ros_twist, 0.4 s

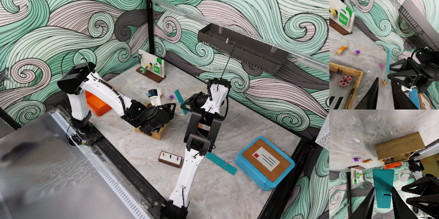R 391 -27 154, -26 76 -60, -96 -17 21, 35. L 326 0 183, 96 14 -24, 26 -75 61, 29. Camera -96 -360 821, 46 44 -77, 69 -72 0

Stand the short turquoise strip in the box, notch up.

right_twist: {linear: {x: 0.000, y: 0.000, z: 0.000}, angular: {x: 0.00, y: 0.00, z: 0.00}}
right_gripper: {position: 0.025}
left_twist: {linear: {x: 0.012, y: -0.015, z: 0.001}, angular: {x: -0.02, y: -0.02, z: 0.01}}
left_gripper: {position: 0.028}
